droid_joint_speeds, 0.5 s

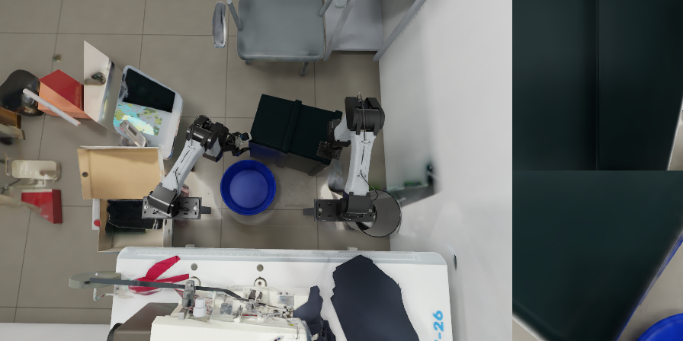R joints 158 196 91 59 39 32, -340 -55 373, -26 79 -55, 95 33 2, 61. L joints 178 160 59 10 2 14, -269 325 438, 3 4 -100, 26 96 5, 0. Camera 18 -6 1705, -16 0 -99, -2 100 0

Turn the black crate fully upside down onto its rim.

[0.00, 0.00, 0.00, 0.00, 0.00, 0.00, 0.33, 0.01, 0.00, 0.01, -0.01, 0.00, 0.01, 1.00]
